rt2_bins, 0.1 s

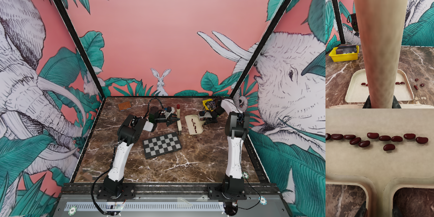R 460 -274 23, -8 50 -86, 99 12 -2, 25. L 435 -59 116, 9 -99 -4, -100 -9 2, 20. Camera -119 53 874, 65 0 -76, 0 -100 0

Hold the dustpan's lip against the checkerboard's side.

0 128 129 128 128 128 128 255 128 128 128 128 128 128 255
